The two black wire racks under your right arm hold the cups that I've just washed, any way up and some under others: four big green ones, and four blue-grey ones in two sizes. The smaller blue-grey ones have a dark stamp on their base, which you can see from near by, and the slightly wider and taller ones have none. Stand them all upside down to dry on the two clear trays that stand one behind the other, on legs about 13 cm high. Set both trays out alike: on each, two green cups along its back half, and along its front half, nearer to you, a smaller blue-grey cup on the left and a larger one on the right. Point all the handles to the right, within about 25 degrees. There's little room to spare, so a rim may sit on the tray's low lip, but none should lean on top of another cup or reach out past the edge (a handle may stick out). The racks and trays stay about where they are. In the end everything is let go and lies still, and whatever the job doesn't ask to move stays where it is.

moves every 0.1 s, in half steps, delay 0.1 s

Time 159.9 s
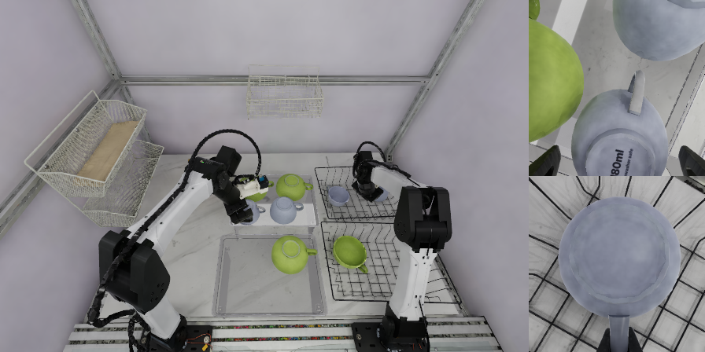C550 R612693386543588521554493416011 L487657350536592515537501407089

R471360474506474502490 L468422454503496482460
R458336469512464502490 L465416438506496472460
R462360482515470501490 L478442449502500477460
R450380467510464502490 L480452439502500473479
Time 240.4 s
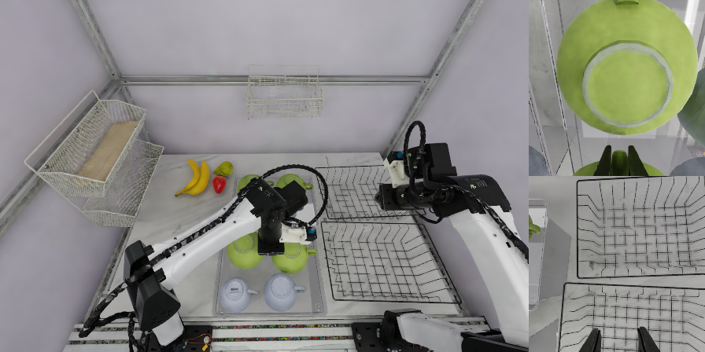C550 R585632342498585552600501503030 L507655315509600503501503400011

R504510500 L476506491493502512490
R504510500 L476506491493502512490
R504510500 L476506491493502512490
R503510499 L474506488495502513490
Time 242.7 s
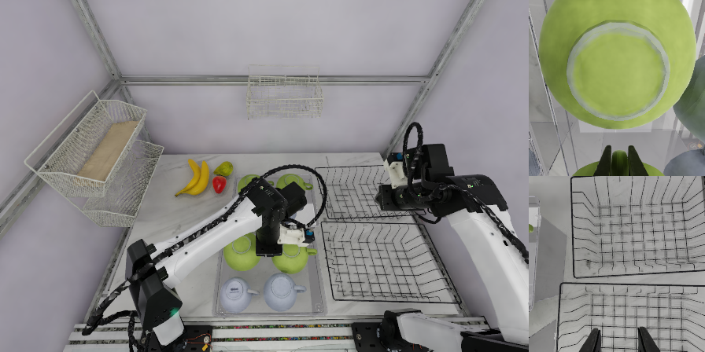C550 R586633342500586551600500501030 L505655314505600499501499400011

L490512498
L488522498
L486532497
L485530499
L489520500
L493514502505500498490
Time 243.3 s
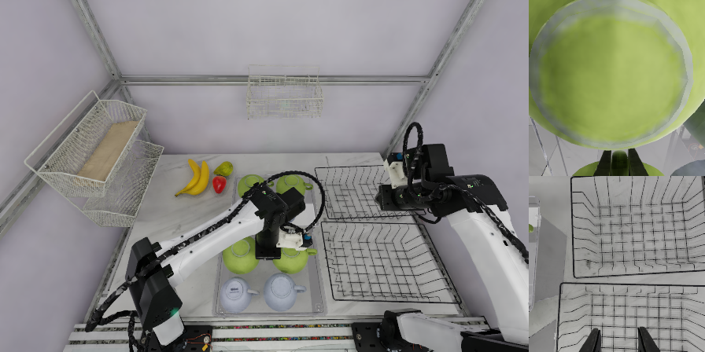C550 R586633342500586551600500501030 L504661313502600497501497400011

L495508502506500496490
L493508502506500496490
L491504501505500498490
L492500499
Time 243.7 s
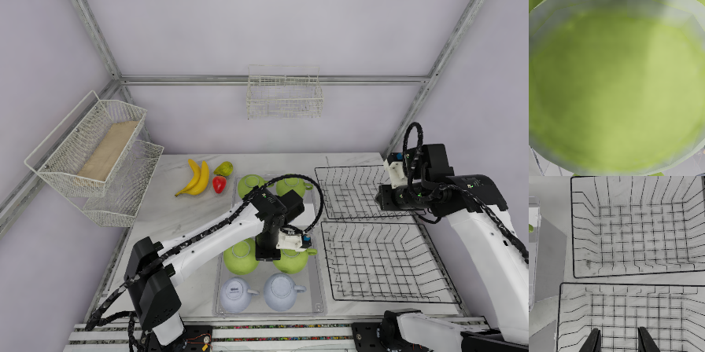C550 R586633342500586551600500501030 L504664314503600498501498400011

L492500499
L492500499
L492500499504500500518
L492500499504500500518
L492500499504500500515
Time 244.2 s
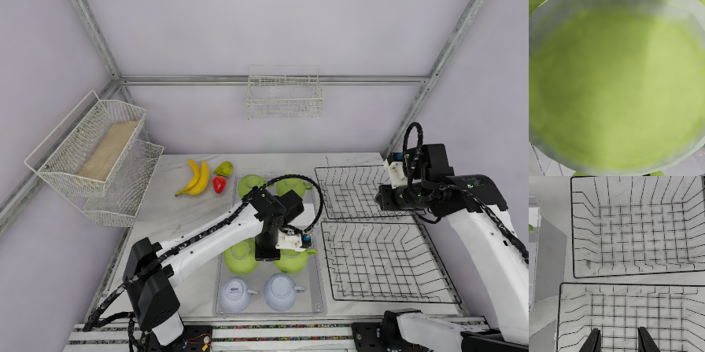C550 R586633342500586551600500501030 L504664314503600498501498400020

L492500497
L491500497
L494498498
L496476499503500497500
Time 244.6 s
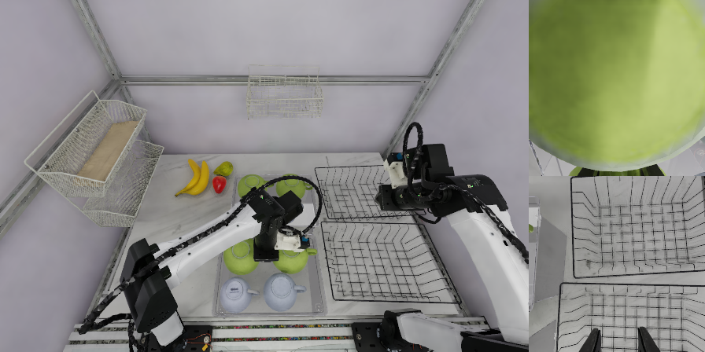C550 R586633342500586551600500501030 L503663313503600499501499400027

L497454501505500493500
L492434504507498488500
L487418506509496482500
L475420505509490476500
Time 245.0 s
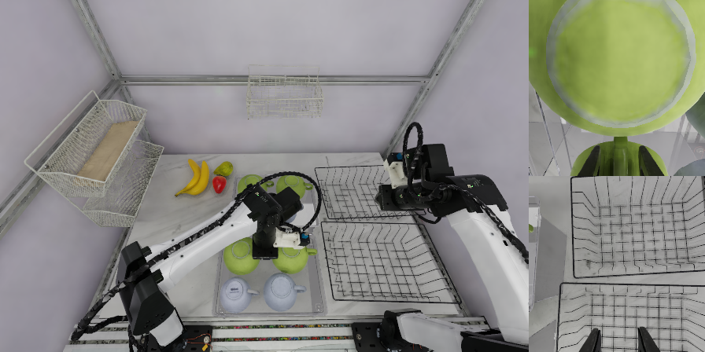C550 R586633342500586551600500501030 L503658314506600502502502400027

L466428505507486469500
L461436507506484462500
L459444508505484457500
L464450510504484455500
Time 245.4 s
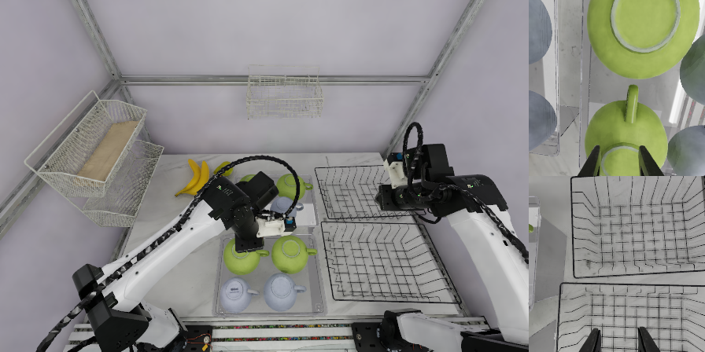C550 R586633342500586551600500501030 L496647316518598509511507401027

L471450515507486452500
L477448517508486450500
L479446518509488448500
L480442518511488447500
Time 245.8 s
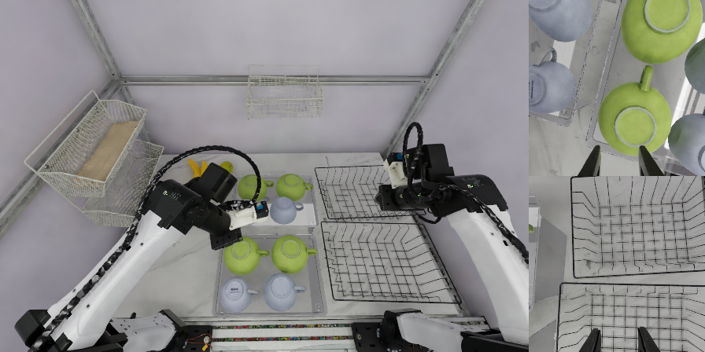C550 R586633342500586551600500501030 L484638318538591518528508404027

L482440521511490447500
L482438521511492447500
L481434523514492445500
L482434521514492445500
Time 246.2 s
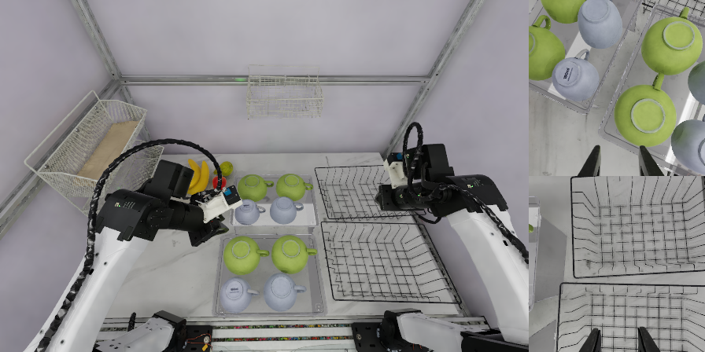C550 R586633342500586551600500501030 L476631320552581528541505409027

L480432520516494444500
L499448515514502456500
L514464509511510470500
L526478505509514482500
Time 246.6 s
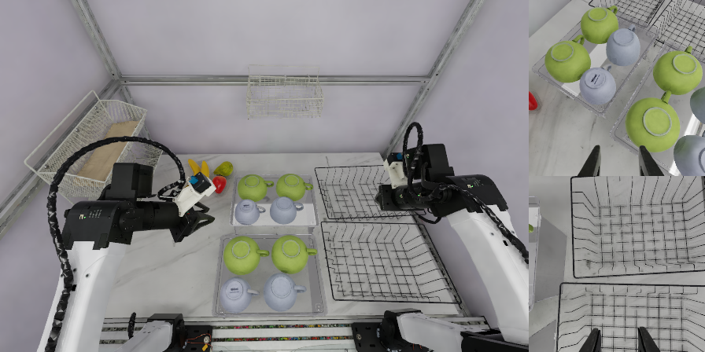C550 R586633342500586551600500501030 L468623323563567540554500416027

L523484506507512488500
L521488508508510490500
L518488509508510490500
L516488508506508489500
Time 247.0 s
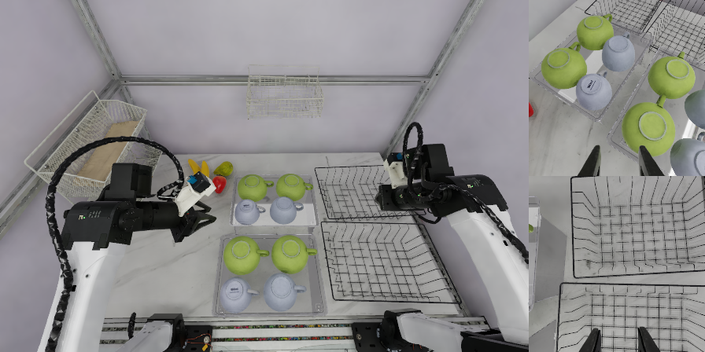C550 R586633342500586551600500501030 L469622323566564539552499415027

L516488508505508491500
L516488508505508491500
L516490508505508491500
L515490510505508491500
L515490510505508491500
L515490510505508491500
L516490508505508491500
L516488508505508491500
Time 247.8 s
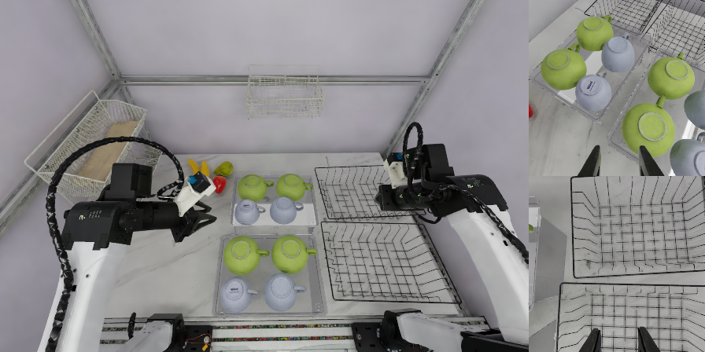C550 R586633342500586551600500501030 L470621323567563539551499414027

L514492509505508493500
L512494509504506495500
L510494508504506495500
L510494508504506495500
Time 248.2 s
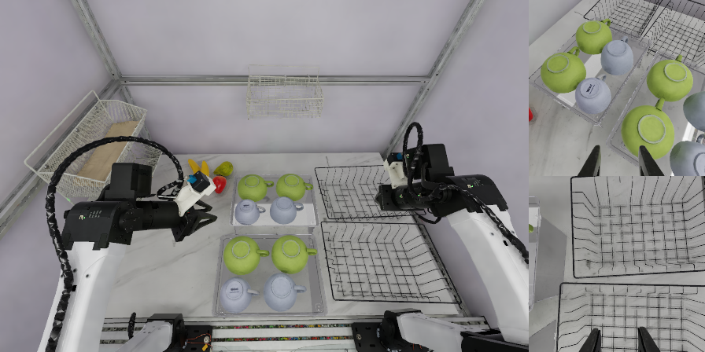C550 R586633342500586551600500501030 L470621323568562539551499414027

L510494508504506495500
L510496508504506495500
L510496508504506495500
L508496507502504494500
L509498505
L507500505
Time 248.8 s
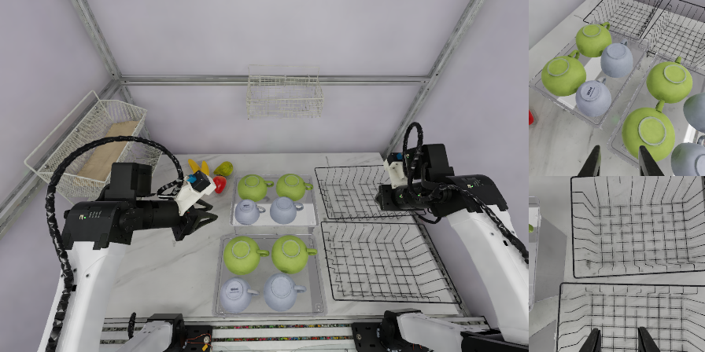C550 R586633342500586551600500501030 L470620324569561539550500413027

L507500505
L507500505
L507500505
L507500505
L507500505
L507500505
L507500505
L505500504
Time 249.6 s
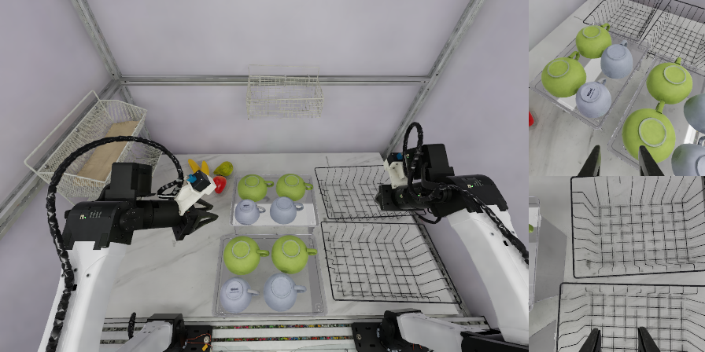C550 R586633342500586551600500501030 L471620324570560539549500413027

L504500501
hold
hold
hold
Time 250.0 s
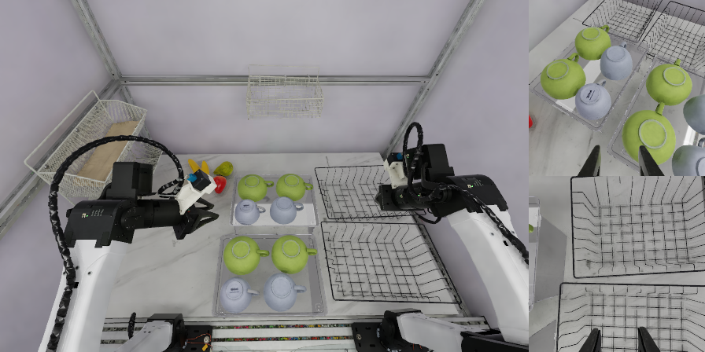C550 R586633342500586551600500501030 L471620324570559539549499413027

hold
hold
hold
hold
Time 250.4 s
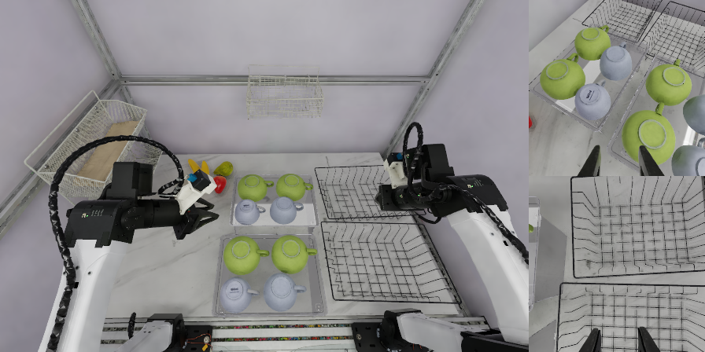C550 R586633342500586551600500501030 L471620324570559539549499413027

done
